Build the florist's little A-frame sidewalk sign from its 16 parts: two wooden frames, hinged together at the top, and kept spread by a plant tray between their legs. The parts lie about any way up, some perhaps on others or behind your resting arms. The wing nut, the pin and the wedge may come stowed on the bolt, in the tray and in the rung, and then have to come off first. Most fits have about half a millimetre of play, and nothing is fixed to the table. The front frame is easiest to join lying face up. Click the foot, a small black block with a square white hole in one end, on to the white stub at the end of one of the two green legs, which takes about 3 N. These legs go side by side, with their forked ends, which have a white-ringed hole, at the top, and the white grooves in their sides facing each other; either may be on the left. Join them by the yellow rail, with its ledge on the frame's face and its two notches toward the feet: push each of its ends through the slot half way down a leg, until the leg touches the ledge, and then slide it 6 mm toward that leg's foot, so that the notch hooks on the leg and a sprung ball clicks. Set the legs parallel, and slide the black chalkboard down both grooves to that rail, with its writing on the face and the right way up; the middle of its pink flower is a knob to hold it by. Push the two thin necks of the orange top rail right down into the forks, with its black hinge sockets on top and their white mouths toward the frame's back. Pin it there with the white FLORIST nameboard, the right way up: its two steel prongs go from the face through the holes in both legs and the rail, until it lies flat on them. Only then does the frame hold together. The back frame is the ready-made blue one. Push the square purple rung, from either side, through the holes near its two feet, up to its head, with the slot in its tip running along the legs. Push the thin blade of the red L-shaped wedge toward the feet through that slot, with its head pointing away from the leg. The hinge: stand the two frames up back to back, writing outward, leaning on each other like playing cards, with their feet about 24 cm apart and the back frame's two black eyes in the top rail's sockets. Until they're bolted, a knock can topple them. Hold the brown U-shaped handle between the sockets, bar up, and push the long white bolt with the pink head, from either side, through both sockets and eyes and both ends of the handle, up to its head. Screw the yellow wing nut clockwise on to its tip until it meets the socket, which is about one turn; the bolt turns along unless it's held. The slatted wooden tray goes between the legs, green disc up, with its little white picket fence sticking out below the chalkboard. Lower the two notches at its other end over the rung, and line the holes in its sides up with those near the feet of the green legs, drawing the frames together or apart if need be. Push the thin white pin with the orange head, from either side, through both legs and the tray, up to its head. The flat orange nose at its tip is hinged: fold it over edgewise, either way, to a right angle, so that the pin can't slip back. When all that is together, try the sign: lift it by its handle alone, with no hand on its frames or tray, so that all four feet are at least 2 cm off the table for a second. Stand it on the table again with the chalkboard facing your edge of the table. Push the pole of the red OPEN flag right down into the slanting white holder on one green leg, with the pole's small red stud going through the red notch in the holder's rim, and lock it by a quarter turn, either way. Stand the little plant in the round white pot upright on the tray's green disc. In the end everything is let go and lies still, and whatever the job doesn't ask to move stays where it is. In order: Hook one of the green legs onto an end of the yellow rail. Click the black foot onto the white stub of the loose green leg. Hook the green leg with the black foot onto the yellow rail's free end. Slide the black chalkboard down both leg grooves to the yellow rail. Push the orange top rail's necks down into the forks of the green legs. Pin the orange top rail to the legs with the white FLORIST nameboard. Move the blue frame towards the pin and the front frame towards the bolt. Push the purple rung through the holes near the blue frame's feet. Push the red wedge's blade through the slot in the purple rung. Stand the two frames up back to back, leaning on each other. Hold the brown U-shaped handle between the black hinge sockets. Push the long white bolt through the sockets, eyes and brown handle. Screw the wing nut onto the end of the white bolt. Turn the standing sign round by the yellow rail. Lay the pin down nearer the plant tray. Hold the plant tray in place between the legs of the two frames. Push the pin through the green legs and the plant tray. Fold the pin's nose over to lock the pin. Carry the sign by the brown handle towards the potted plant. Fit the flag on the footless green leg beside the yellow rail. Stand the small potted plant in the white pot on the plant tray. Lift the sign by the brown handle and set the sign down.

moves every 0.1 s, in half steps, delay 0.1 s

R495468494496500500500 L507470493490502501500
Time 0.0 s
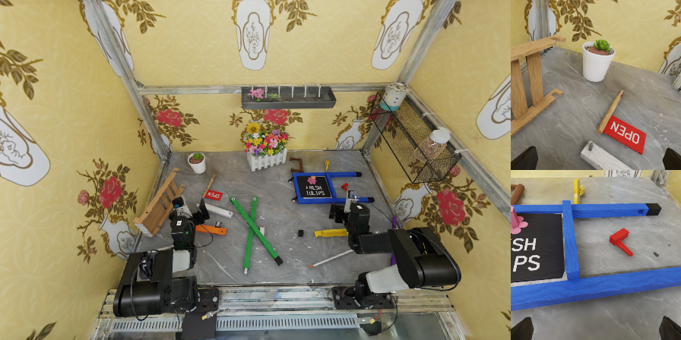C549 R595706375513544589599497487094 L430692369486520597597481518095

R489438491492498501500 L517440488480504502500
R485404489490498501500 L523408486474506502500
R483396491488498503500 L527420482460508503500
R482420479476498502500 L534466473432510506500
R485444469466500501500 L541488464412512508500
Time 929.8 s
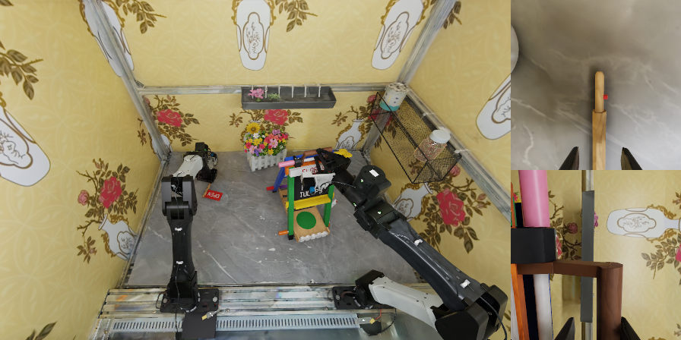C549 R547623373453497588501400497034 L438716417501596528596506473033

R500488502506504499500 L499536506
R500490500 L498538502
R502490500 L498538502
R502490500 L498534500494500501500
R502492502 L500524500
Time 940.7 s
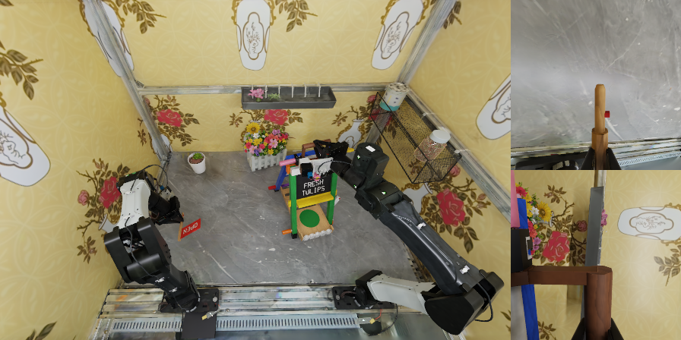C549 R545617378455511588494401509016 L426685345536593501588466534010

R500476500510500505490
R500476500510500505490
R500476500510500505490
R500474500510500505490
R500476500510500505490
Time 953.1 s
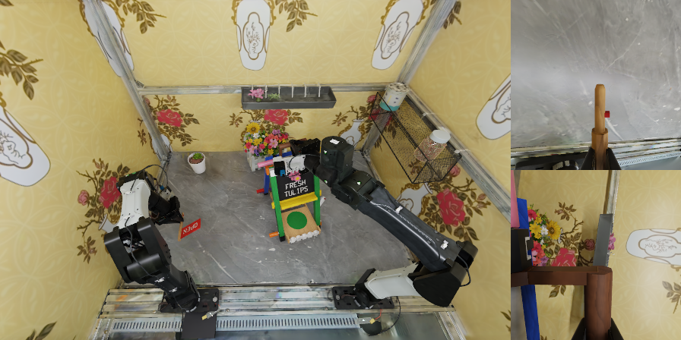C549 R525617379456519588488402515015 L426685345536593501588466534010

R442422525522528522490
R442432525520526520490
R446442523518526519490
R448446523516524519490
R452448520514524519490
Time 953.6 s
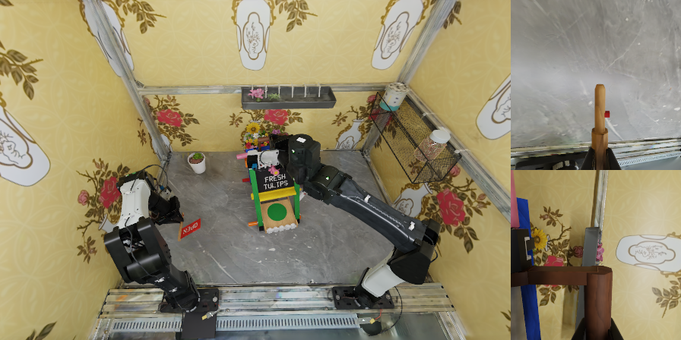C549 R508614383463514592491401511015 L426685345536593501588466534010

R451448518514524519490
R449450516514524519490
R449452512512522517490
R449458512510522517490
R453464512509522515490
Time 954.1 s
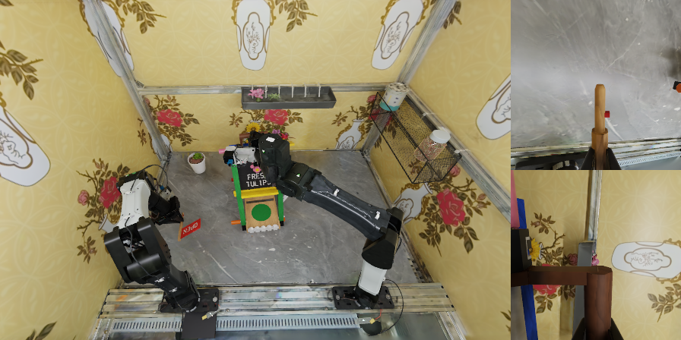C549 R494613386469510595494401509015 L426685345536593501588466534010

R469474509507520513490
R481484508505518510490
R499494506503516506490
R508496505503514506490
R514498501503512506490
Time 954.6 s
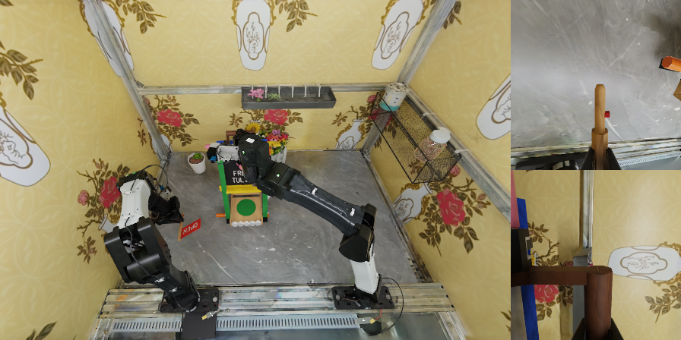C549 R485613388474507596498400507015 L426685345536593501588466534010

R512502499503510506490
R510506499503508506490
R510506499505508506490
R512496497505508508490
R516484495507506511490
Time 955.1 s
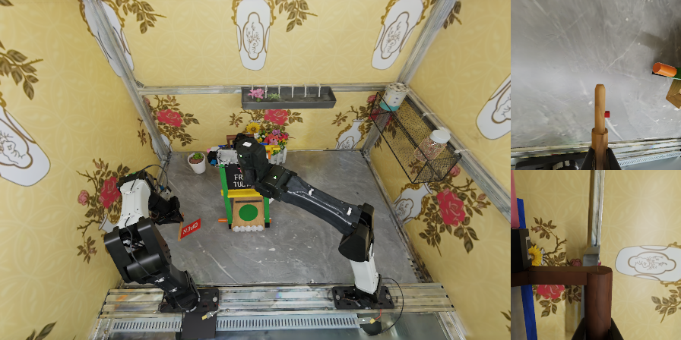C549 R484618389476509597495400508015 L426685345536593501588466534010

R516484495507506511490
R516486495505506510490
R517486492505506508490
R519486490503504508490
R517490490503504506490
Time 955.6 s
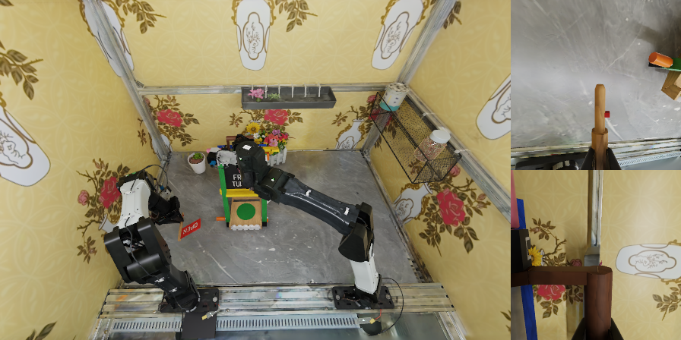C549 R484619390477507597498400506015 L426685345536593501588466534010

R517494490502504504490
R515496491
R515498491
R513496491
R513496491
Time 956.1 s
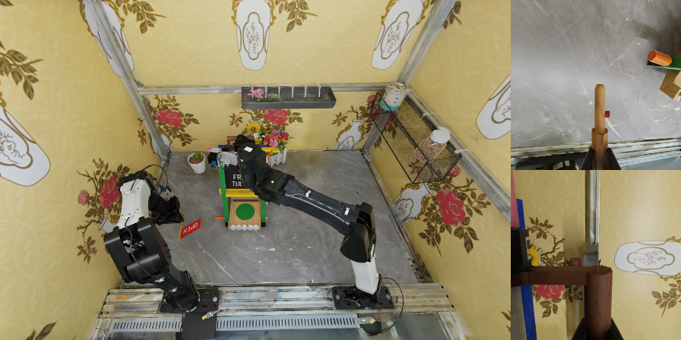C549 R485620390478505597499400505015 L426685345536593501588466534010

R511496491
R511498491
R511498491
R511498493
R509498493
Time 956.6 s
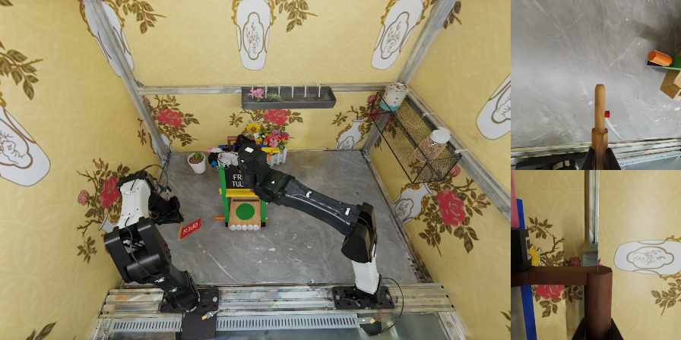C549 R485620389478504597500400504015 L426685345536593501588466534010

R508498495
R506498495
R504500498
R504500498
hold
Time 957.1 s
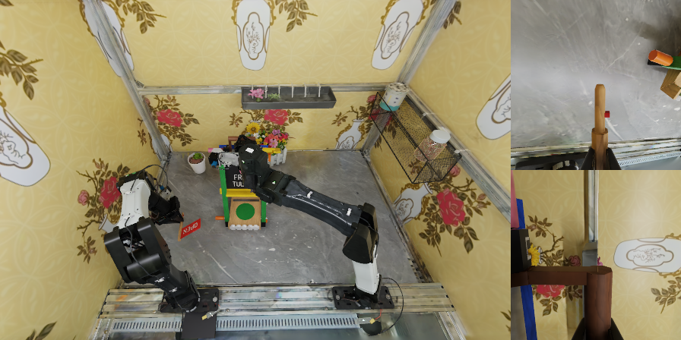C549 R486619389479504598500400505015 L426685345536593501588466534010

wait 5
R498502502
R497504506
R495506508
R493506509
R491508513
R489510515500500496490
R489512517
R488512519
R488512519500500496514
R488512519500500496510
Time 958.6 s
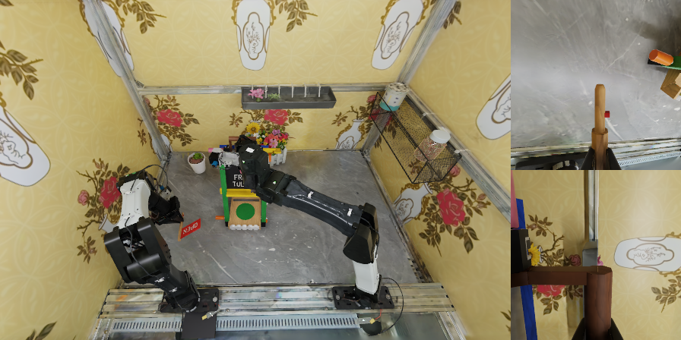C549 R486619389479505598501400505015 L426685345536593501588466534010

R485512517500500496509
R485520517
R485518517
R483518517
R485518513
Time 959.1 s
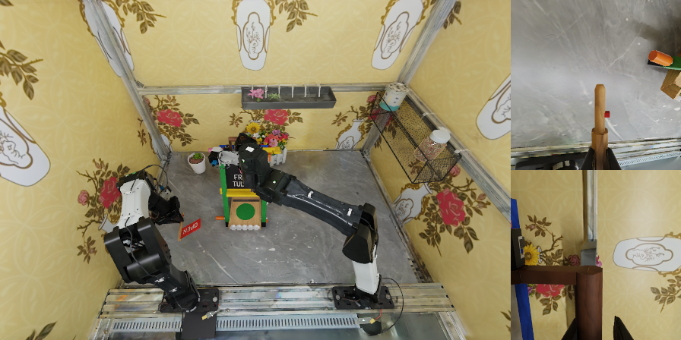C549 R486618389479504598501400505026 L426685345536593501588466534010

R489516509
R493516507
R493516507
R492516505
R492516505
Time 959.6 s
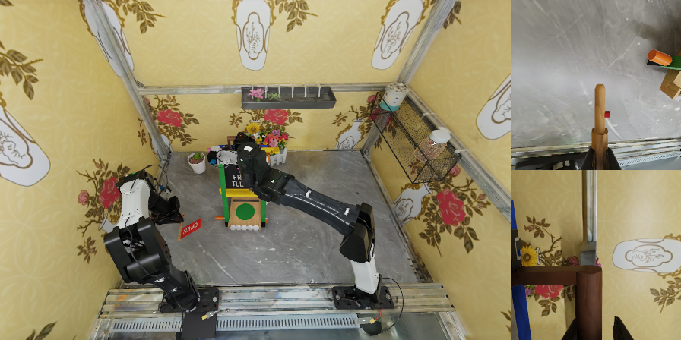C549 R485618390479504598501400504026 L426685345536593501588466534010

R494516505
R496514502
R496514502
R496514500
R496514500
R496514500
R496514500
R496514500
R496514500
R496514500
R496512500
R496512500
R498512500
R498512500
R498512500
R498512500
R498512500
R498510500
R498510500
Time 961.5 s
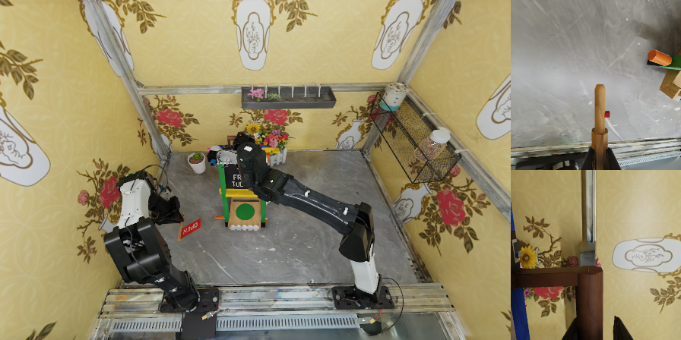C549 R485619390479503598501400504026 L426685345536593501588466534010

R498510500
R498510500
R498510500
R498508500
R500508500
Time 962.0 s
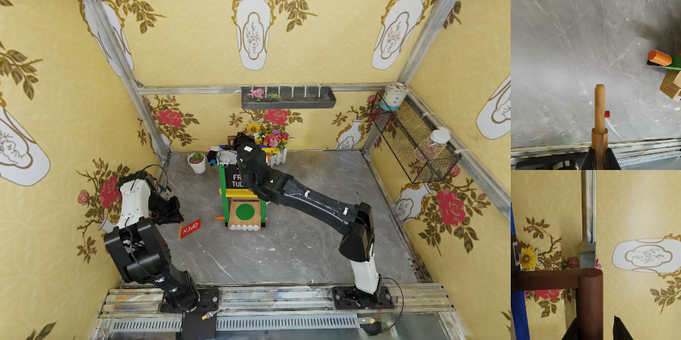C549 R484619390479503598501400504026 L426685345536593501588466534010

R500508500
R500508500
R500508500
R500508500
R500508502
R500508502
R500508500
R500506500
R500506500
R500506502
R500504502
R500504502
hold
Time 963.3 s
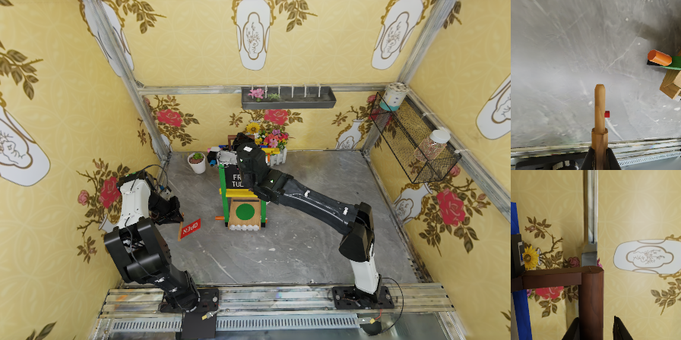C549 R484619390479504598500400504026 L426685345536593501588466534010

hold
hold
hold
hold
hold
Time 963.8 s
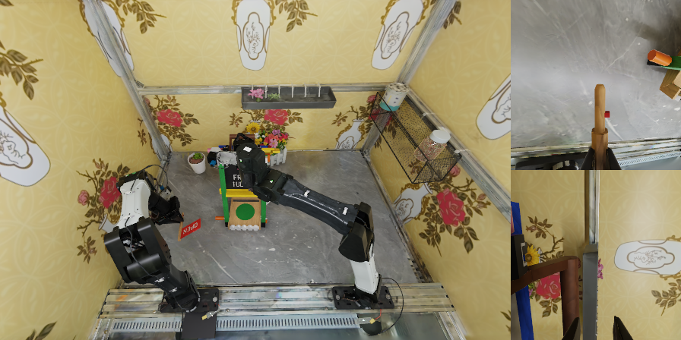C549 R484620390479505598500400505026 L426685345536593501588466534010

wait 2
R506496477 L519498484496496500490
R512494457 L538498471492494499490
R522492434500500502505 L560496453486490499490
R533466413503500506505 L571494442482486498490
R542438408507500513505 L575494435480484498490
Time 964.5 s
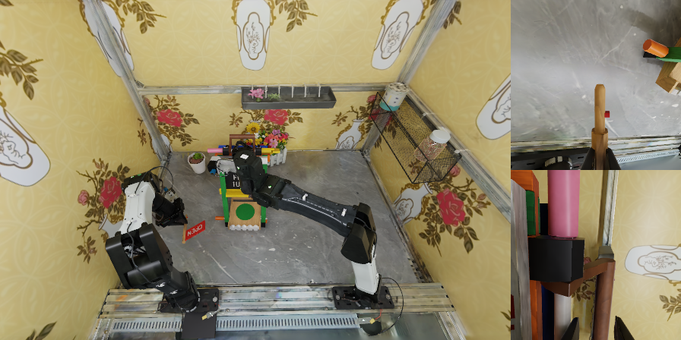C549 R484627386478509597494401508029 L432684342535594499588467536010

R545442414505500512500 L574498433478480496490
R541462416501492506500 L577498435476478496490
R533482413494482499500 L579500439475478494490
R527508399485464489500 L582500449475476494490
R521526390476450482500 L584502455473476494490
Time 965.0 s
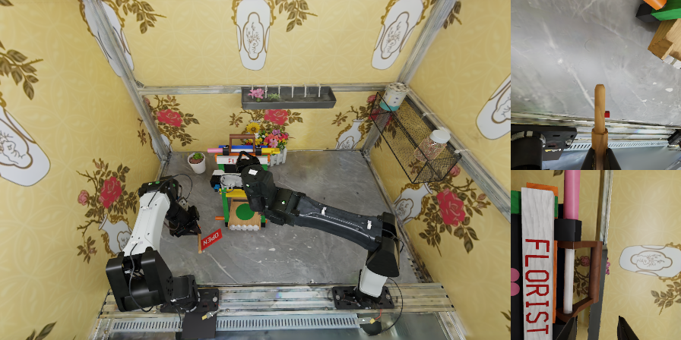C549 R487623371473510596494401508032 L446683332535593493586471543010

R523548378468440479500 L587502460473474494490
R525564369464436475500 L589504464473472494490
R532584363458436474500 L588504470475472494490
R540594360455436472500 L588504478477472494490
R547592365456442474500 L585504487480472496490
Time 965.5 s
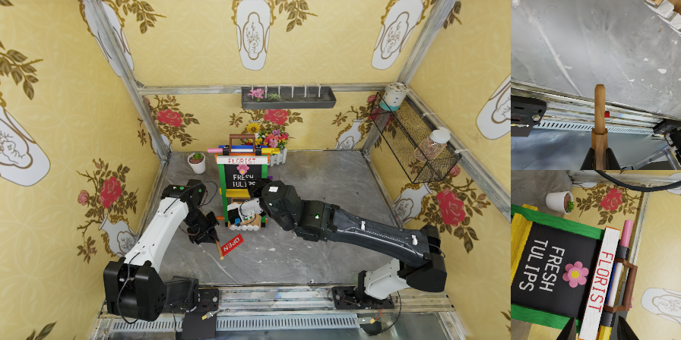C549 R492634347444534575473406523032 L465683323537591483582477553010

R551586373458448476500 L584506493480472496490
R561584372456452478500 L582508499480472496490
R571586367454454476500 L583508505480472496490
R577582371454458476500 L585506509480474496490
R577576375456460478500 L587502512482476496490
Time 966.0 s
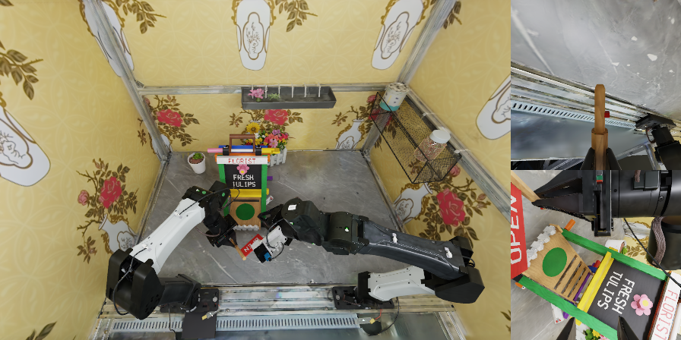C549 R502649328434558548453418534032 L479683321540589477576482562010

R557552413469472485500 L584498515486478495490
R537532445479482490500 L580498515488478495490
R517512470488490495500 L553498513490482495490
R512506479494494499500 L533498511494486497490
R511502485496496498500 L517498509496492496490
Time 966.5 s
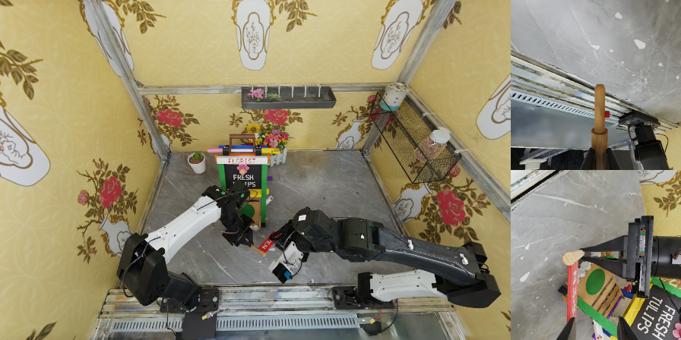C549 R510658314434571526441430540032 L493684321543586473570487570010

R509502487 L511496507498494496490
R509500489 L509496507
R507498491 L508498505
R504498496 L508498505
L506500503
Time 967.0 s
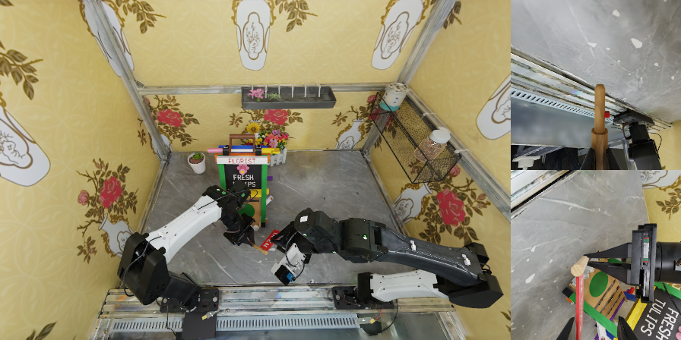C549 R511658312434571524440431540032 L494684321544586473568488573010

L502500502
hold
hold
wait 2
R494518499
R490532495498500502500
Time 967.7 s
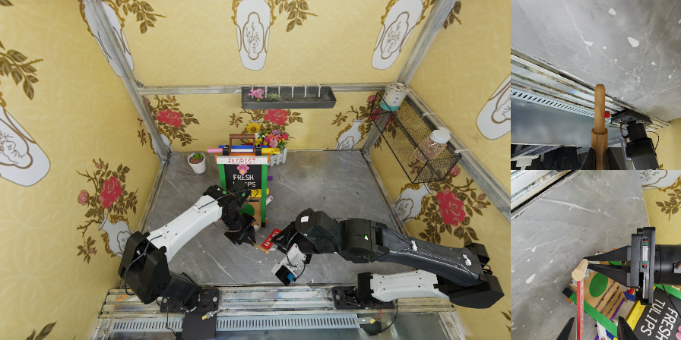C549 R512658312434572524440431540032 L495684322545585473567487573010

R482542496
R474536498501502508500
R464520505501502512500
R459514512503502512500
R465504515503502510500
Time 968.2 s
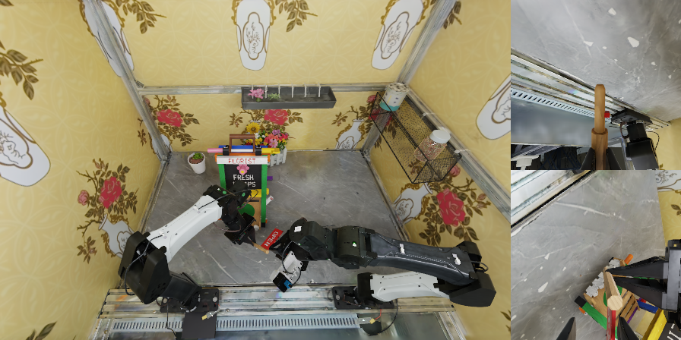C549 R510668310436574521437434542032 L495684322545585473567487573010

R467504515503502510500
R469504515503502508500
R471506515503502506500
R475506512503502506500
R477504512503502506500
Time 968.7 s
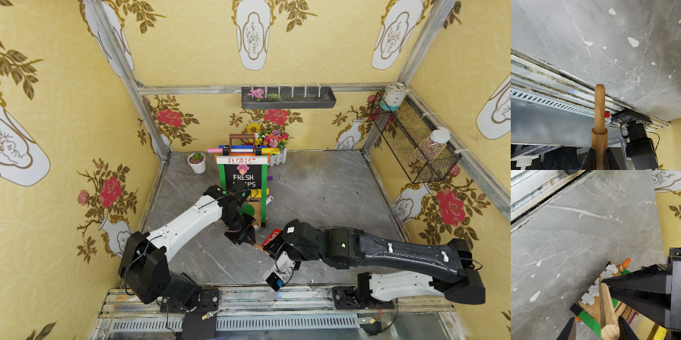C549 R506671311435573521439433541032 L495684322545585473567487573010

R479504514503502506500
R477506514503502506500
R479508514
R483502512
R485496509
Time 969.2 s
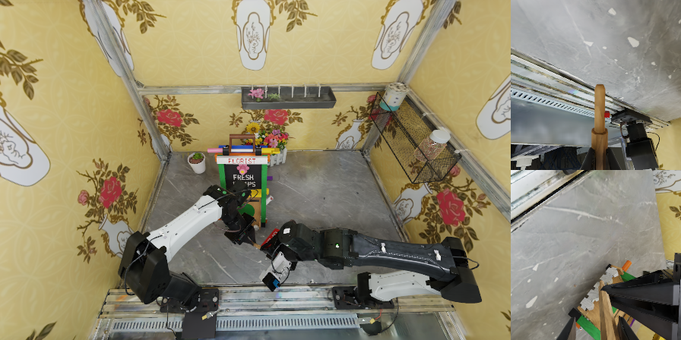C549 R504674312434572522439432541032 L495684322545585473567487573010

R487494509
R489494509
R491496509
R491496507
R493496507
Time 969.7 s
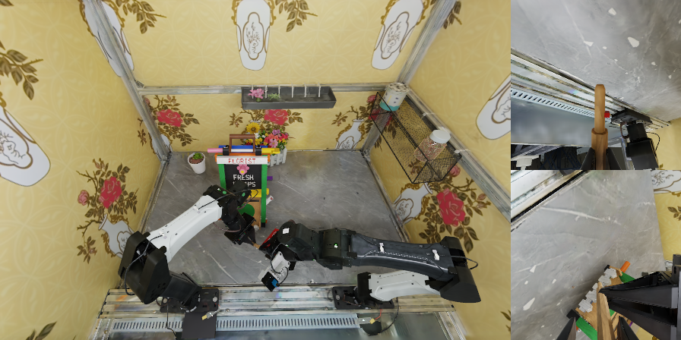C549 R503674312434572522440432541032 L495684322545585473567487573010

R494496505
R498496504
R498498504
hold
hold
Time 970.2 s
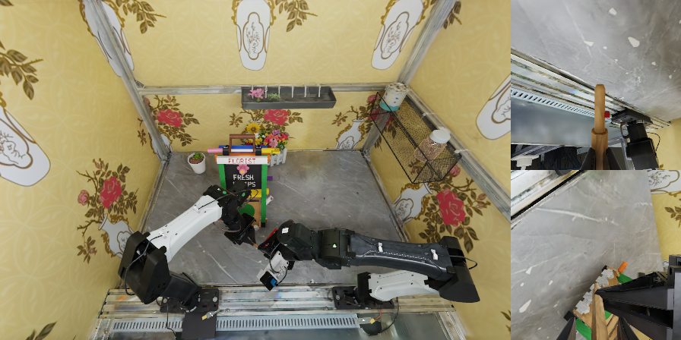C549 R502673312433571522441431541032 L495684322545585473567487573010

hold
hold
R500498502500500500468
R500498502500500500468
R500496500500500500488
R500498500500500498490
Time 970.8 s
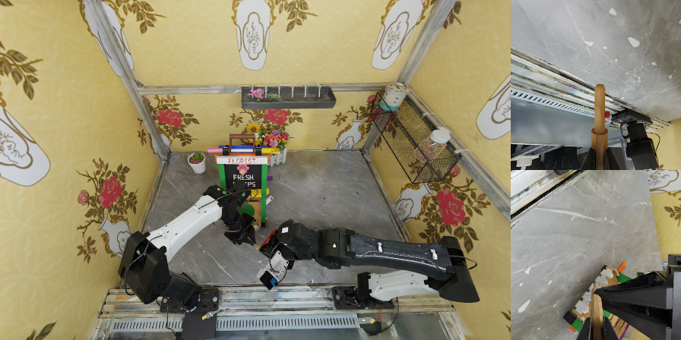C549 R502673313433571522441431541010 L495684322545585473567487573010

R500498500500500498490
R500498500500500498490
hold
hold
hold
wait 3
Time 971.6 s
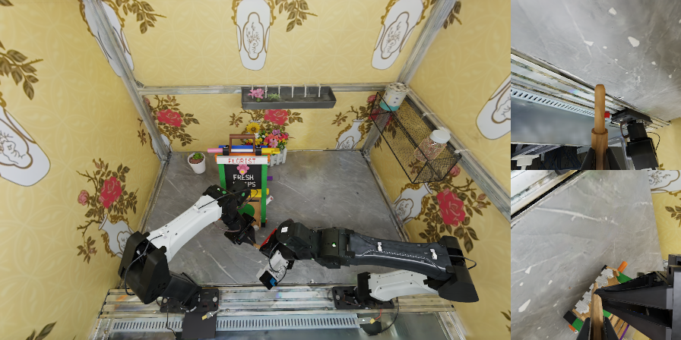C549 R502673313433571522440431541010 L495684322545585473567487573010

hold
L500500500500500502520
L500500502500500502520
L500500502500500502516
L502500500
hold
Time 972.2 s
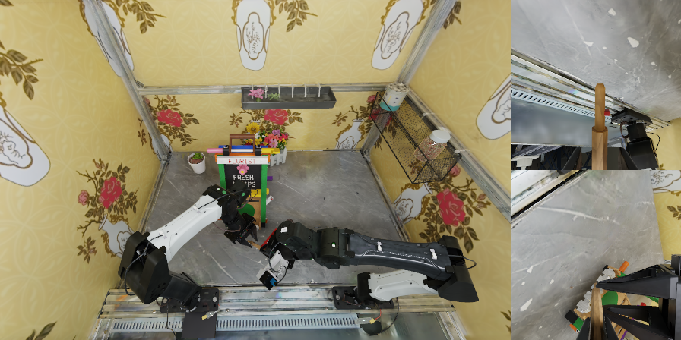C549 R502673312434572522440432541010 L495684322545585474567487573029

R498496500
R498496500 L492488505
R498496500 L485474507
R521490514488514503490 L483468510
R545482530476526504490 L479470508
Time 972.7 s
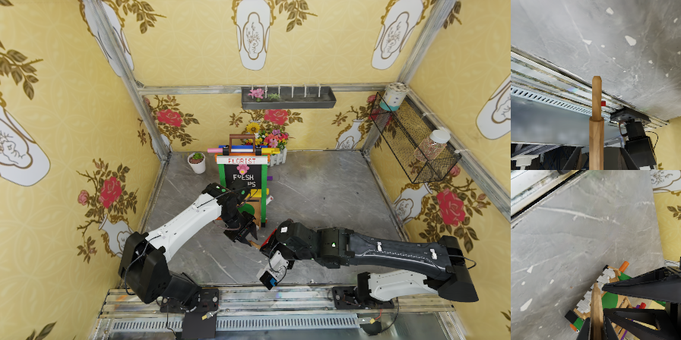C549 R502673313434572522440432541010 L495681323545585474567487573029

R574474540462542507490 L480484502498504502500
R589464536453548510490 L484492499
R594464524445552511490 L488506499508516503500
R594472516441554509490 L492512503520524502500
R582484517436556508490 L495520508536538503500
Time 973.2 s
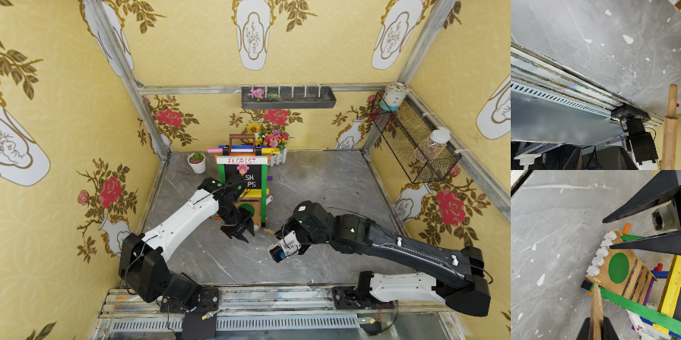C549 R514668323437573527457438565011 L492677324544586474568487572029

R572490520434556508490 L497526510548550502500
R555490531433558510490 L499528510552556501500
R541492537433560510490 L499526514554558501500
R534496541433560512490 L500524522558560503500
R534496539433560514490 L502524524561564505500
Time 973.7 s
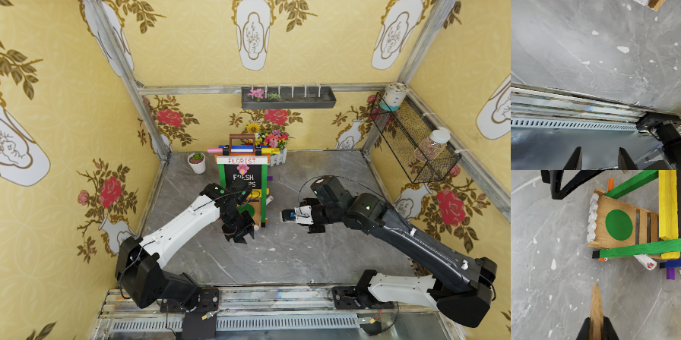C549 R528661336443578527498466594011 L492681324536592485586474544029

R540492539435560516490 L504520528565566506500
R540490539435560518490 L507516532567566506500
R543490536435560520490 L509512533567566508500
R543492534436562522490 L509508537567566508500
R541492531436562524490 L512506541565562508500
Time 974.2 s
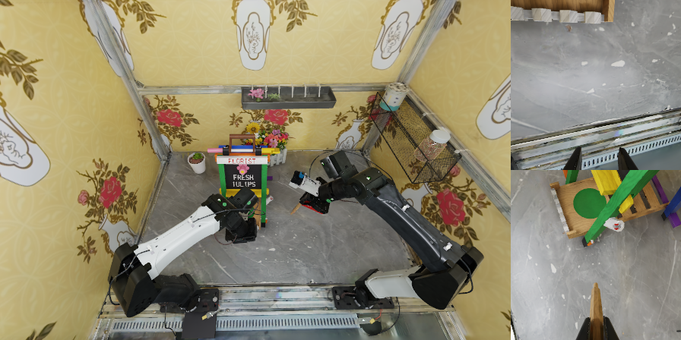C549 R538657350447581525540498592011 L492685326529596504596471497029

R535490531438560525490 L512504545561558509500
R517492531440560525490 L515502555561556513500
R503496530440560525490 L518502563564558515500
R486500529440560525490 L518502569566558516500
R481500532440562527490 L518500573566558520500
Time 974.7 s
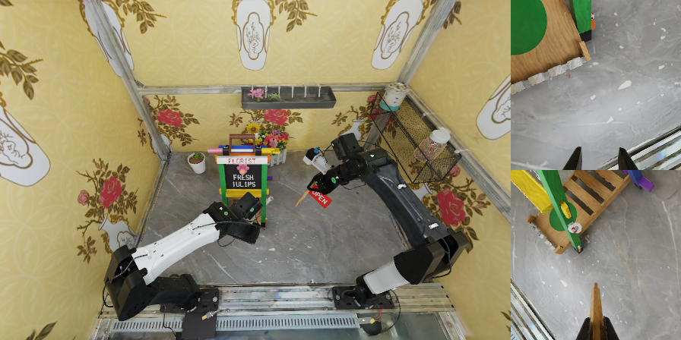C549 R544655362446581522571530564011 L494687332526593524589487456029

R477502536440562527490 L519494575566556522500
R479504540442564525490 L521490576568556524500
R480506542442564525490 L518490571565552527500
R480510542440564525490 L518490567561548529500
R481512538444562523490 L518486563557544529500
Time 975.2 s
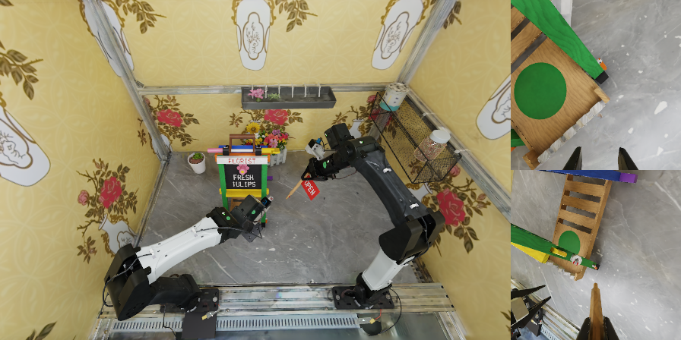C549 R541655373443580520582553522011 L495687343524586546569518430029

R481516534446558523490 L515488561555540529500
R479520518457544518490 L512490545542530520500
R479522508467532515490 L511492533529518512500
R478522498479520510490 L510492523518510504500
R476524496485510507490 L510494517514506501500
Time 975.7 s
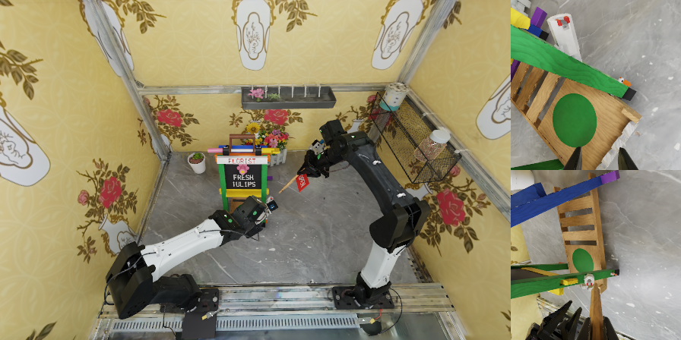C549 R538657379442579519578560484010 L496686350523578559550543425029

R479524494488504505490 L509496513510504499500
R483518491490502505490 L509498511510502497500
R487516493492500505490 L509498509508502497500
R489516491492500503490 L506500505506500497500
R489514491492498503490 L504498504
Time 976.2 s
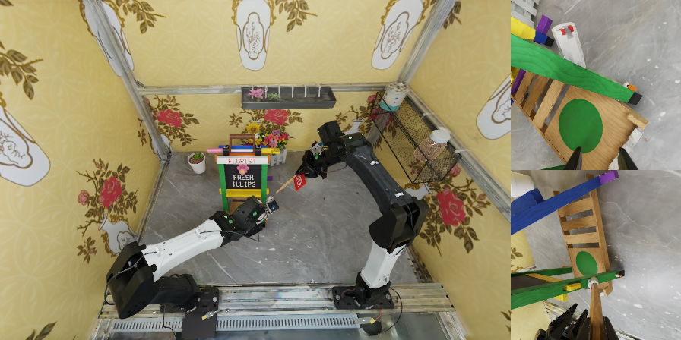C549 R537658380442579519576561479010 L497686351523575562548546425029

R491512491492498503490 L504498502
R491512491494498503490
R493510493
R496506496
hold
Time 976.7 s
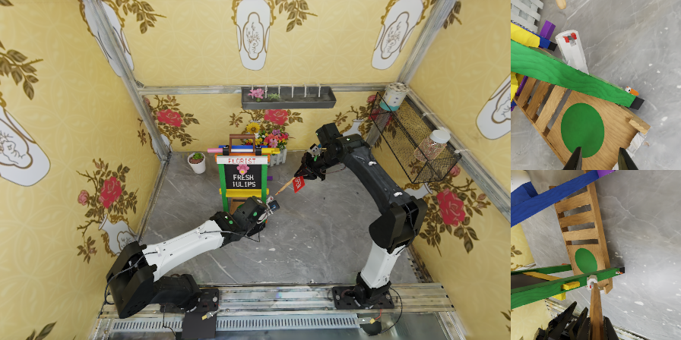C549 R536660378441579516576561478010 L497685352524574563548547426029

hold
hold
hold
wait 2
R498500500
R494500501
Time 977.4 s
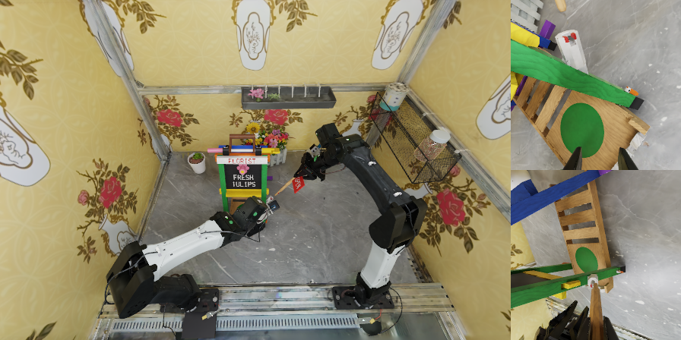C549 R536660378441579516576561478011 L497685352524574563549547426029

R490504499
R488506497
R490510497498500500490
R492512497
R496512496
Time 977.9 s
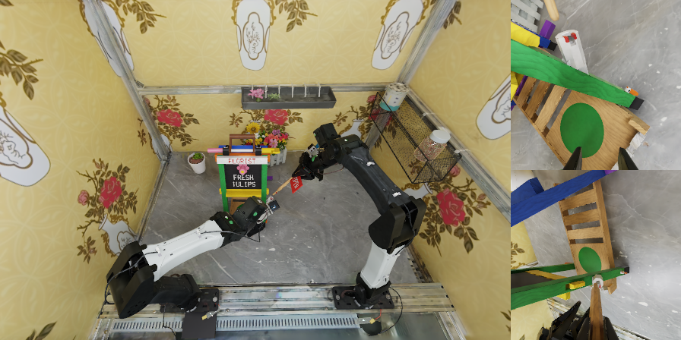C549 R534660378440578517575562479011 L497685352524574563549547426029

R498512496
R500512496
R502510498
R502510498
R502510498
R502510498
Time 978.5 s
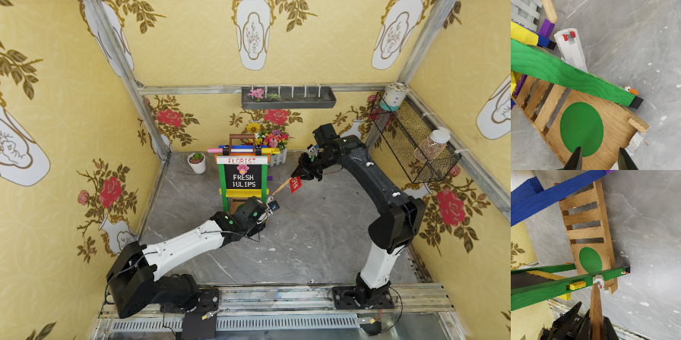C549 R533660378440578517575562478011 L497686351524574563549547426029

R502506498
hold
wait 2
R500502500
R500502498
R500504498
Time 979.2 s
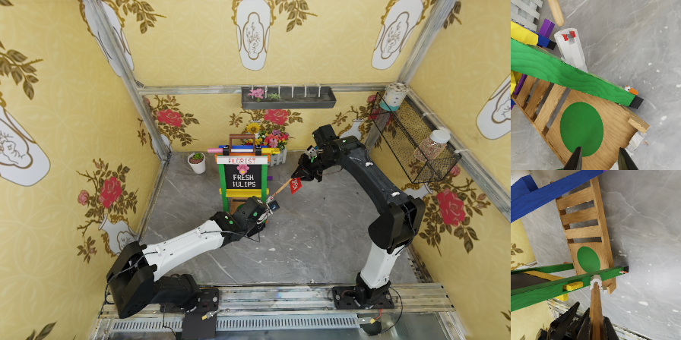C549 R533661378440579516575562478011 L497686351524574563549547426029

hold
R500500500
R498498498
hold
R498496498
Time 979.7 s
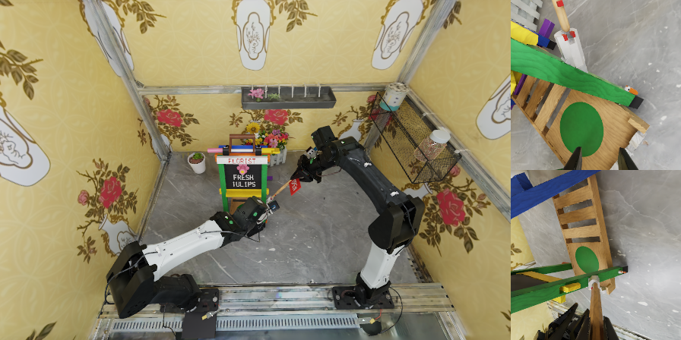C549 R533663378440579515575561477011 L497686351524574563549547426029

R498498498
R496500496
R496502496
R498500496
R500498498
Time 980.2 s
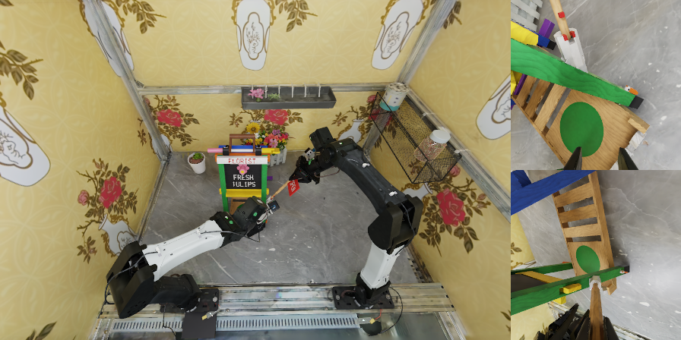C549 R531664377440579514575562477011 L497686351524574563549547426029

R502496498
R504494498
R506492499
R506490499
R506490499
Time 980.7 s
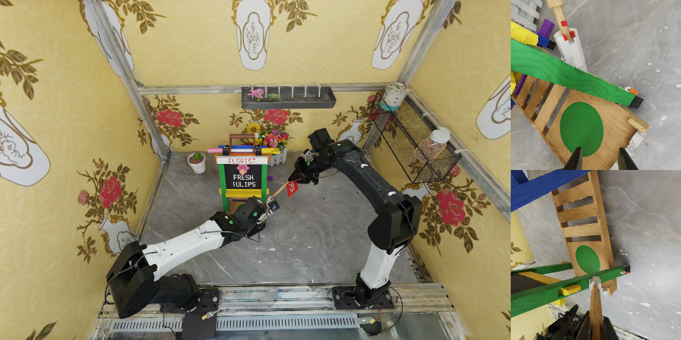C549 R530665377440579514575562477011 L497686351524574563549547426029

R506490499
R506490497
R504492498
R502494500
hold
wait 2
